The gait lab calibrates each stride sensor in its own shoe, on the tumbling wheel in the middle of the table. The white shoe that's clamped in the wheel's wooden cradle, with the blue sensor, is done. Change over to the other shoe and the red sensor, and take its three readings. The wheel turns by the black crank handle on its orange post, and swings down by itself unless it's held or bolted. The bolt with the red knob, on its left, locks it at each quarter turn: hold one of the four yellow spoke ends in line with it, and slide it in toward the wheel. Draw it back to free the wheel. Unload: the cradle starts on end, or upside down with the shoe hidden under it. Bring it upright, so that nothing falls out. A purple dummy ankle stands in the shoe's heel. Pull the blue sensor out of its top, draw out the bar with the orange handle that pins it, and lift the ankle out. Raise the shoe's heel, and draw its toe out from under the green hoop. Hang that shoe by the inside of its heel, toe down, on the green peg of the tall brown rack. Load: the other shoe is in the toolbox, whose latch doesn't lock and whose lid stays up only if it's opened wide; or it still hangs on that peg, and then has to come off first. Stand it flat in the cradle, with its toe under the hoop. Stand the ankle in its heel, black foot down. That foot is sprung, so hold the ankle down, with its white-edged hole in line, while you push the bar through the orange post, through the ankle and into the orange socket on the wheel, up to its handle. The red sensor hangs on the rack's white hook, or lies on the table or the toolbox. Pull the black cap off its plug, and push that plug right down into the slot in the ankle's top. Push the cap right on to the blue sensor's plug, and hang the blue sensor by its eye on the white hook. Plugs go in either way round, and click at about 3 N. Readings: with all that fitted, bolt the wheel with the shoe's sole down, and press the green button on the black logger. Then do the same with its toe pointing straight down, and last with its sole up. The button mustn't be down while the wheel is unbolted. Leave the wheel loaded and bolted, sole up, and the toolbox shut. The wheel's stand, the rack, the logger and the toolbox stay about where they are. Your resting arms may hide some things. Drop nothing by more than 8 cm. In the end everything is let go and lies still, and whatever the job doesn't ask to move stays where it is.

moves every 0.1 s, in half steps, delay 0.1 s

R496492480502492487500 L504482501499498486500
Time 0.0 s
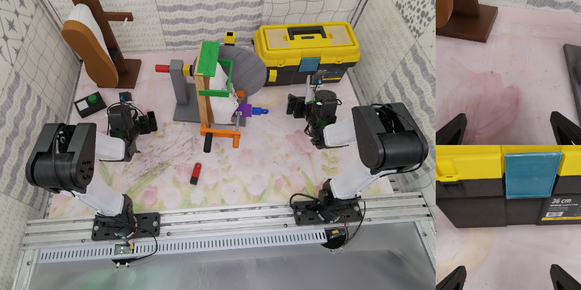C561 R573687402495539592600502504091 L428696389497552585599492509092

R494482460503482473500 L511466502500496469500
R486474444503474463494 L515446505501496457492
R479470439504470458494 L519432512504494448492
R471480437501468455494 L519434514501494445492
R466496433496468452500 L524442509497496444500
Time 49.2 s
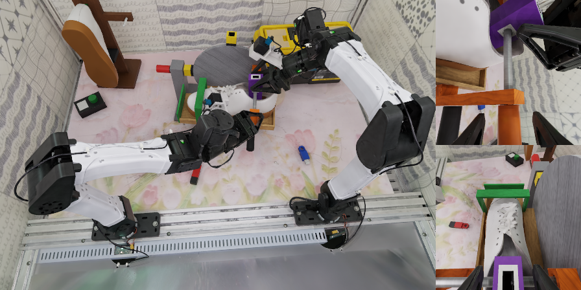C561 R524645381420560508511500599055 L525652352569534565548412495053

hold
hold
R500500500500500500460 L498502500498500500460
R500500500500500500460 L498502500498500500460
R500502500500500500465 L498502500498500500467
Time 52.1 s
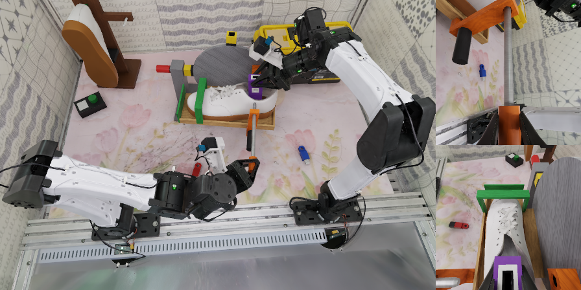C561 R524645380420560509511500599024 L522652320568533566547412496021

L491500486
L491500487
L493500487
L493500487
L494502489
L494502491
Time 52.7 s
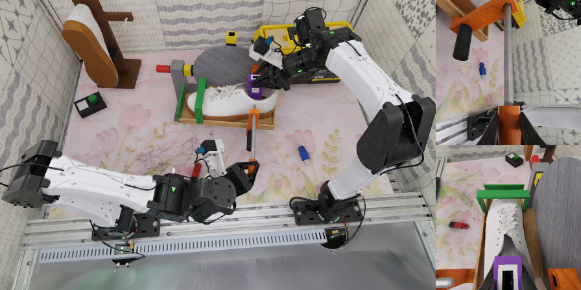C561 R524645380420560509511500599024 L522652318568533565547412496021

L495502495
L497502496
hold
hold
hold
R500472500 L500508502506500501490
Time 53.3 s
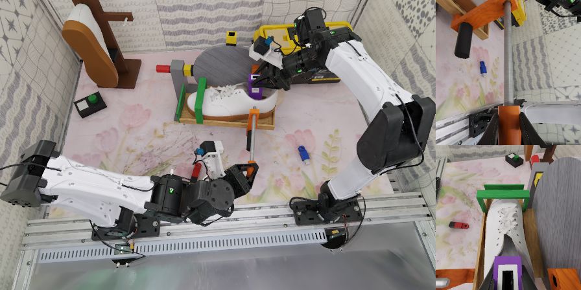C561 R524645380420560509511500599024 L521652317569533565547412495021

R500442500 L500516502512500500490
R500434500 L501516504512500498490
R502424498 L503516505513498495490
R501418494 L505516505513498495490
R501426494 L505514505513496495490
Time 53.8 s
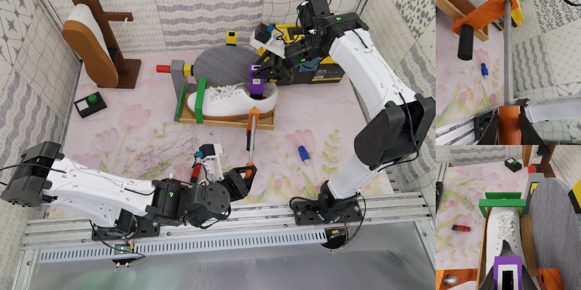C561 R524635381421560509511499599024 L521655317569529566548413488021

R500422492 L505508505507496496490
R502422489 L505502505503496495490
R500430492 L505500505
R516432491498506500490 L505500505502498498514
R534434487498512500490 L505500505502498498507
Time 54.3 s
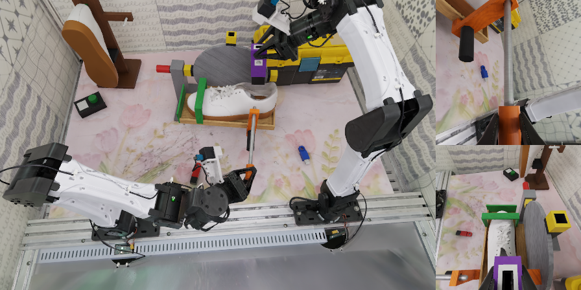C561 R523620383420560511511497599024 L521657317569526567547413484021

R533448491498512500490 L505500505502498498506
R552460496500522500490 L503508505500496500526
R569478498500530500490 L499510504498496502528
R574480501502532502490 L497508505498496502514
R583472497511536502490 L495504505
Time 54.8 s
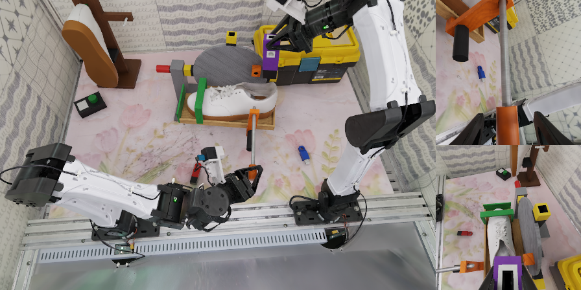C561 R532613383423561518523500597024 L522656317570524567546413483056

R581468496517536503490 L495504505
R569476498515532503490 L496504503
R570484504517532503490 L476498480
R571494508517534503490 L457490460
R569498508515532503490 L448482454
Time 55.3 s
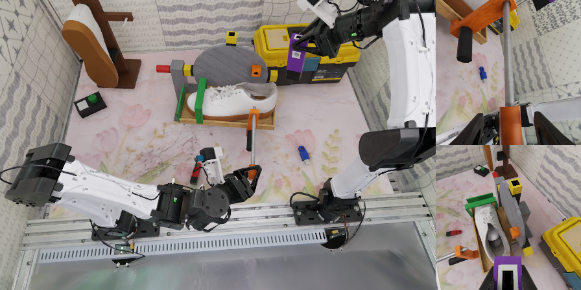C561 R548613381429561536545499589024 L521656316569524568546413484056

R573498508517534503490 L436480488501496504500
R573500508519536502490 L432486526502490512500
R567504507519532502490 L437492539503490514500
R562504506518530500490 L441492553504492518500
R561504508518530500490 L447490562504494520500
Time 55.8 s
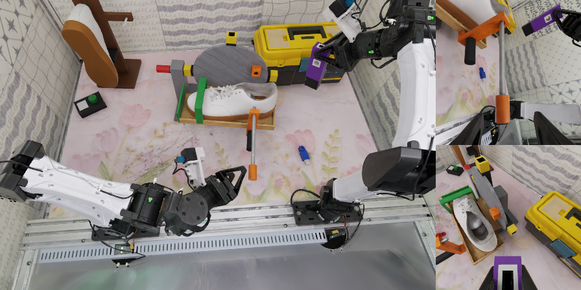C561 R563619381439560552565499576024 L510649315569524569545412485056

R565510507516532501490 L448486568506496521500
R546500507516524499490 L468488541504502518500
R546500505518524498490 L471482537503506516500
R550506504518526498490 L470476543504506518500
R561518500516530499490 L459468559503504516500
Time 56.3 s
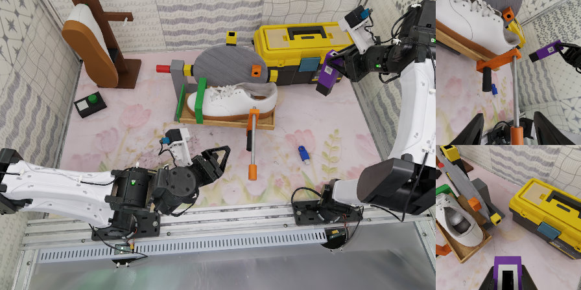C561 R572625380448559562576499565024 L502647326561528574553416487056

R548504505516524497490 L473472538502506512500
R546502505516524497490 L476474531503510514500
R550508504518526496490 L475476536504510518500
R561520498516532497490 L462470553504506518500
R549506502516524497490 L473470536504508511500
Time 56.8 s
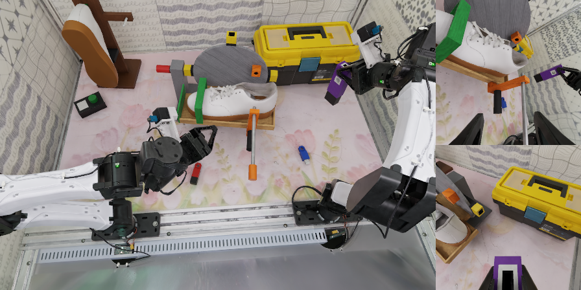C561 R583634378460558571587500549024 L492642340554532578561421490056

R547504503515524495490 L475470530505512513507
R551506502515526495490 L472472534503512516507
R558520496513532495490 L459464551503508516500
R547506499513524495490 L474468534504510511500
R547506501515524493490 L479474529505512513505
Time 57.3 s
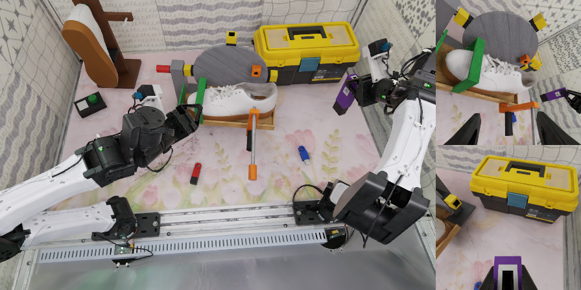C561 R592642376472558577595502532024 L482637352547535581567426493062

R553508499515528493490 L478476531503514516505
R560520492515532493490 L461466547506508517500
R548506496513526493490 L474466532506510511500
R549502498514526491490 L477470527507514513505
R553504497514528491490 L470470533505512515505
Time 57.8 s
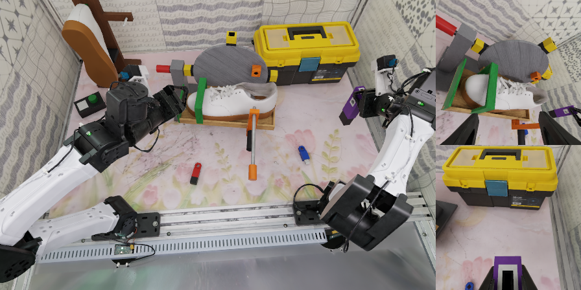C561 R599650373485558580599504516024 L473634361541539582574433494067

R561516490513532491490 L454464546508508517500
R550504494513526491490 L473466530509510513500
R550500496512526489490 L475468526509514513506
R552500494514528489490 L470468531507512515506
R560510486512534489490 L450462545509508516500
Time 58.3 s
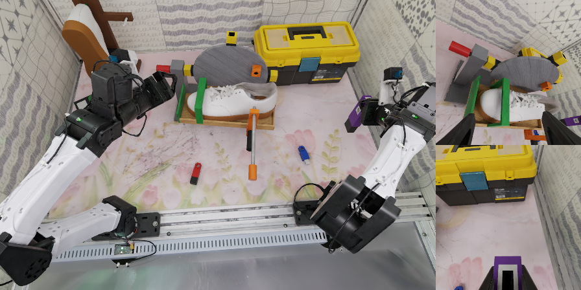C561 R606657369498558581600504500024 L464631370536542583580440496075

R551502492512526489490 L470464531509510513500
R551498492512526487490 L471468526509512513505
R555498491514528487490 L465466530509512514505
R560506484512534487490 L447462539512508518500
R551496488512528487490 L465466528511510514500
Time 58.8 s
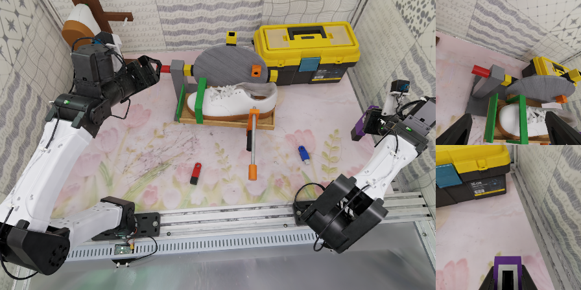C561 R614665365512559580598505482024 L452628379529544585585447498080

R545496493511524485490 L468468525511512514505
R546498495513522485490 L461466528511512516505
R547510490511524485490 L442462538512508518500
R540500496511518485490 L463466528511510514500
R533492501511512483490 L464466526511512514500
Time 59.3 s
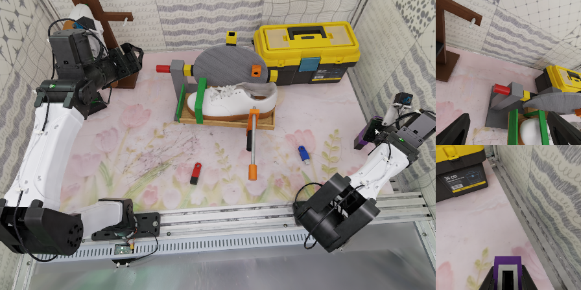C561 R619673361522560577595506469024 L439625386522545587590456500085

R528488509513506483490 L459466527513512516500
R524496509513506483490 L438462535514508518500
R522492508511504485490 L460466526513510516500
R522490508511504485490 L462464526513512516506
R523486512513504485490 L457464527514512518506
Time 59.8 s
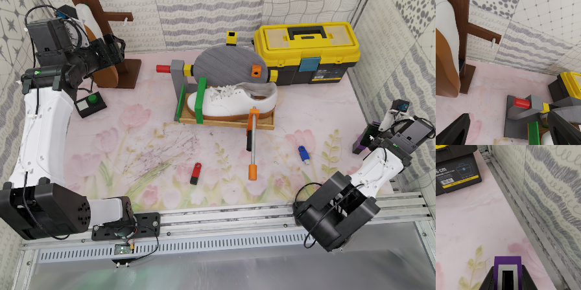C561 R620677361524560576594505466024 L427623392517545588593463501085

R522494510511504485490 L437460533516508519500
R520490510511504485490 L458468525513510516500
R520490510511502485490 L460466524513510516500
R518498507510502488490 L455460530516512517500
R515508505506502491490 L436456536517508521500
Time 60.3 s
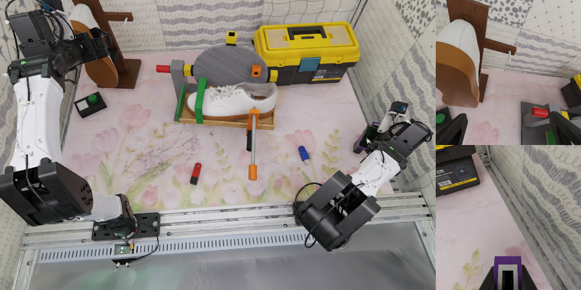C561 R621679361527556578594503466024 L415621398512544589596472500090

R513506503504502491490 L454466526516508517500
R511502502505502493490 L456466525516510517500
R510498500503504493490 L459462527516510517500
R508498500503502493490 L449456531518510519500
R508498500503504495490 L457460529518510517500
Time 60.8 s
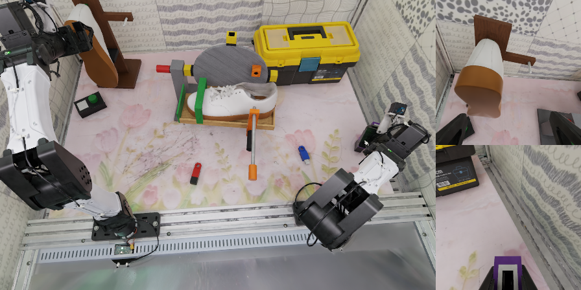C561 R621680362527554579594502466024 L402620403507543590598480502090

R510498498503504495490 L472462522517510515500
R508498498 L484470522517510513500
R506498499 L490472522517510511500
R506500499 L492476522514510509500
R505500497 L492480522514508509500
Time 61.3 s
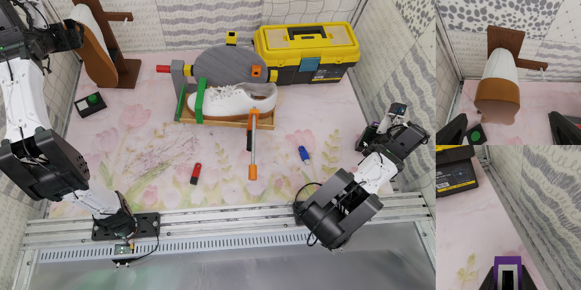C561 R622680362528553580594501466024 L396620406505541591599485501090

R504500497 L492480520514508509500
L492476520516508509500
L489482518514508507500
L491486518511508506500
L497484515511508506500
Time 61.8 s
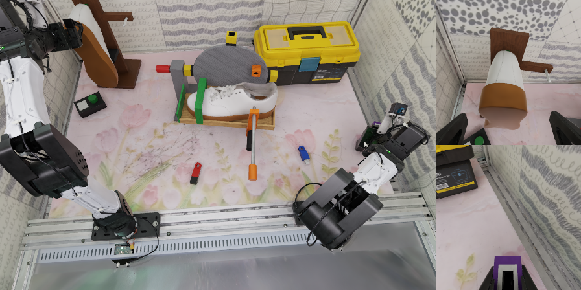C561 R622680362529552580594501465024 L394621409505540592599488500090

L502478510511508506500
L504476507511508506500
L504476507511508506500
L504476507511508504500
L503480505511506504500
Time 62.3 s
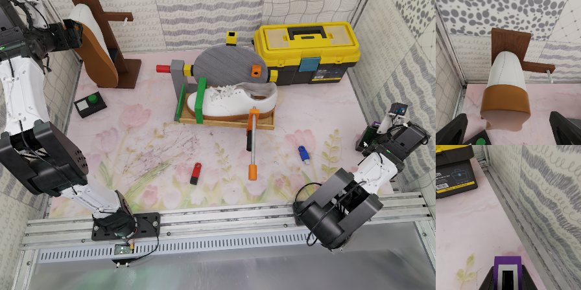C561 R622680362529552580594501465024 L393621410505539592599489499090

L501484504507504503500
L500490502
hold
hold
hold
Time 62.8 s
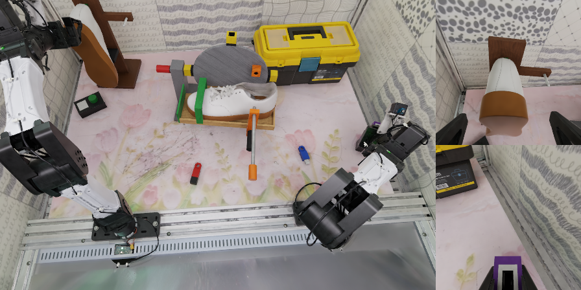C561 R622680362529552580594501465024 L394619410507535593599490496090

R500502500498500500514 L500504520509498504500
R500500500500500500506 L500510541518496509500
R502500502500500500534 L502524551520496510500
R499492506504498497526 L501538555518494509500
R500492508504496497515 L499538543513492505500
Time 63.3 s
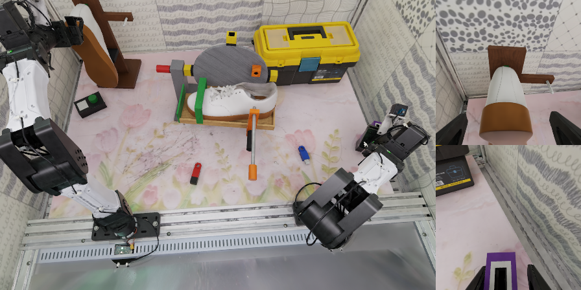C561 R623681361531554578593501463051 L394620415506528596600495495090

R498490509505496497500 L494534530509492502500
R498490509506496499500 L495522515506492501500
R498490509506496499500 L495514507504494499500
R489474484505496497500 L499514504500494498500
R480458461505496497500 L500516502497494496500
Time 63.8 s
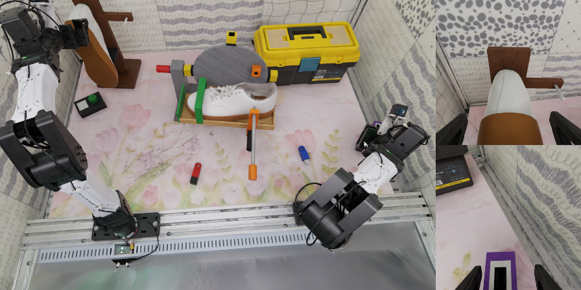C561 R623681361531554578593500463058 L393623419504523597600499496090

R471452449504494499500 L500520502495494495500
R454440464501488506500 L502520502495496495500
R439432482500484512500 L502520502495496497500
R440442494499482515500 L500516500
R436444509499484516500 L500510500
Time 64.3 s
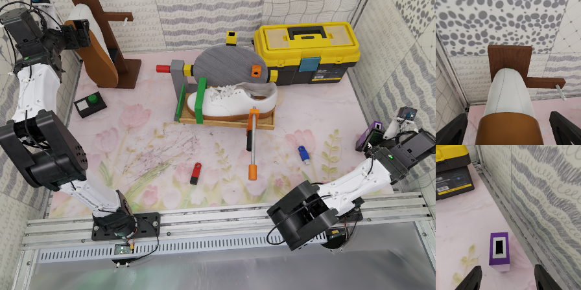C561 R620670353534552578592500461058 L393624420503523597600498498090

R433446522498486521500
R429434533499486523500
R453442522500496518500
R459446521496502519500
R457450521492502522500
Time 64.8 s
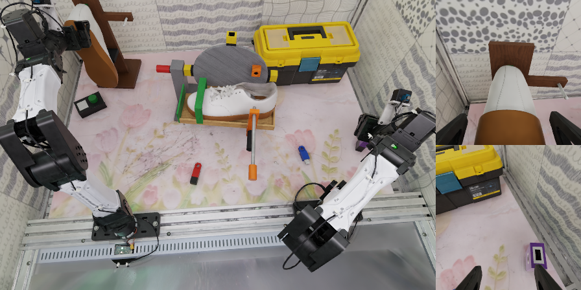C561 R608659357520555581595508471058 L393625420502524597600498499090

R445438530492498522500
R465446519495504515500
R463450518493504516500
R459452519491504516500
R444440528491500516500
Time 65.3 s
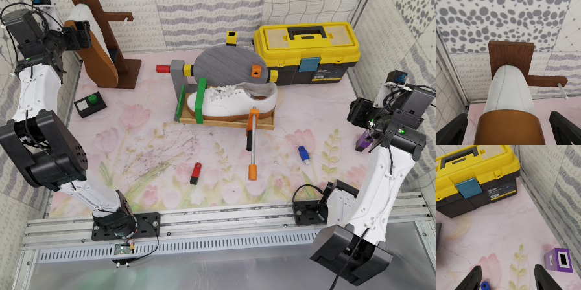C561 R598651363510561579595517475058 L393625420502524597600497499090

R461450520495504513500
R461454518492506512495
R455456517488504513495
R438446525486498513500
R457454519492502510500
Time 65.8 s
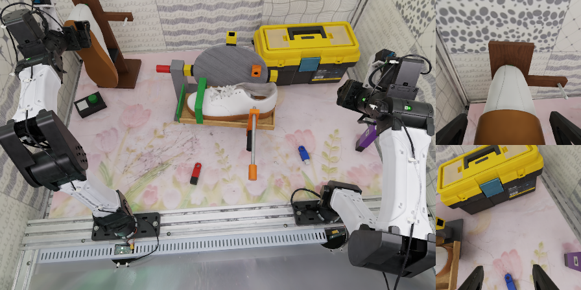C561 R586642368500567574595523480054 L393625420502524597600497499090

R456464513489504506500
R445468511484504503500
R428458517484498503500
R452462514490504502500
R455480509487506498500
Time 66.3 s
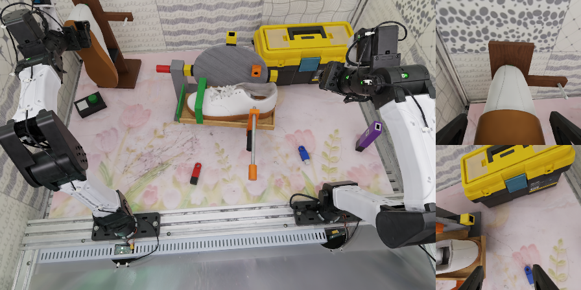C561 R572635373492574567595525484054 L393625420502524597600497499090

R445490503485504495500
R426478507486498493500
R448482506491502494500
R453494501492504489500
R448502494493504485500
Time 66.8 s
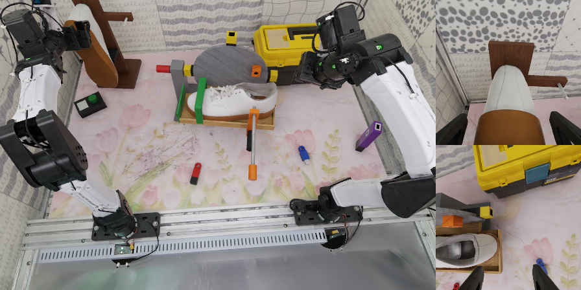C561 R558634376492581558597520485054 L393625420502524597600497499090

R427502494492500481500
R449500500495502485500
R456506497499504484500
R459510490503502483500
R451508488505498483500
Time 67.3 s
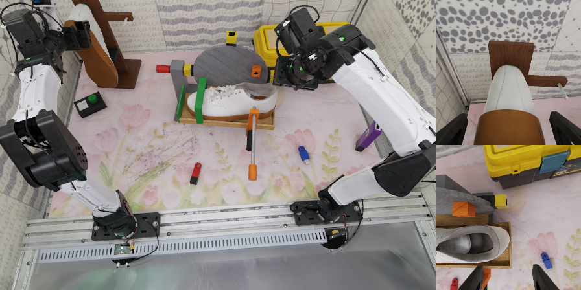C561 R545638375498585553599509489054 L393625420502524597600497499090

R453508491503500485500
R473502499506504489500
R487502507507504493500
R498504511507504494500
R498510513505504495500
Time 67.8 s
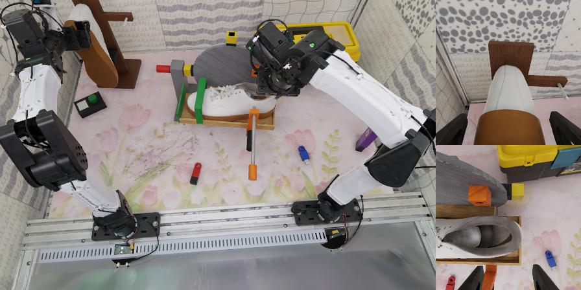C561 R537641373502585553600502492054 L393625420502524597600497499090

R497516513505502495500
R495518513503502495500
R495516513503502495500
R493514514503500495500
R495516513505500495500
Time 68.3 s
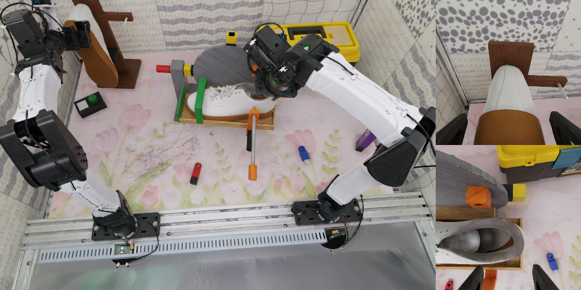C561 R536644374503585553600501491054 L393625420502524597600497499090

R496512511503500495500
R500506508503500495500
R500500508
R501500506
R501500506503500495500
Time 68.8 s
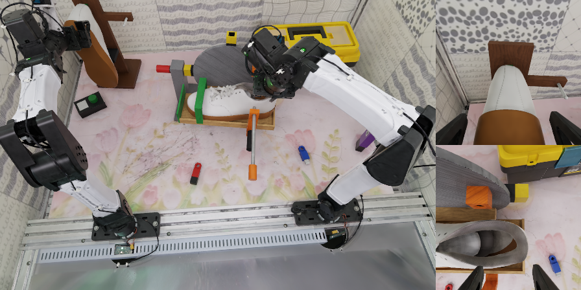C561 R535646375503584553600502491054 L393625420502524597600497499090

R501500506503500495500
R501500504
hold
hold
hold
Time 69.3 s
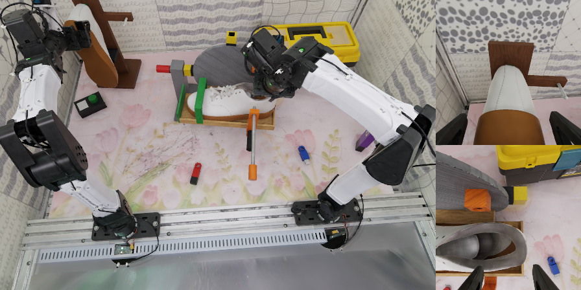C561 R536646376505584554600500491054 L393625420502524597600497499090

hold
hold
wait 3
L500510500498500498500
L500522500495500497500
L500532502493500497500
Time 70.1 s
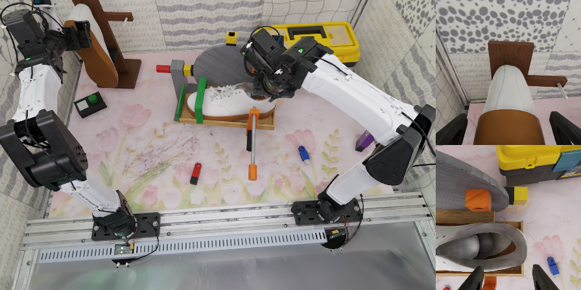C561 R536646376505583555600500491054 L393625420502524597600497499090

L500536502491500496500
L500526502493500497500
L501530504493500497500
L501536504493500497500
L501538506491500498500
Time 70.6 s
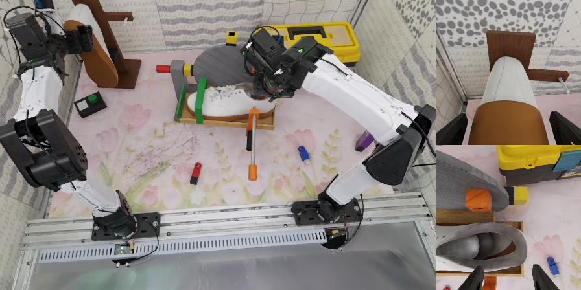C561 R536646376505584555600500491054 L394630419502527596600496499090

L499528506493500497500
L497524507493500497500
L497528507493500497500
L497534507491500498500
L497536507491500498500
